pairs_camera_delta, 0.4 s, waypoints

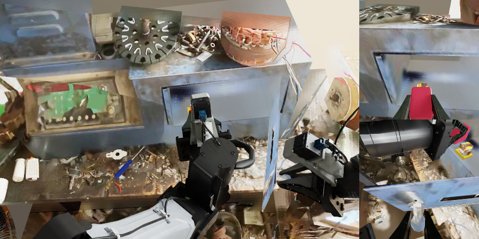R 190 107 551, -73 13 67, 33 -79 51, 18. L 39 -9 640, -9 -74 67, 99 -14 -1, 28. Camera 712, -8 -57 -82

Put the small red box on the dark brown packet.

R: position x=+2 y=-2 z=+1 rotation rx=+0.1 ry=+0.6 rz=+0.4 grip=-5 | L: position x=+1 y=-33 z=+46 rotation rx=-1.5 ry=+0.1 rz=+2.5 grip=-3
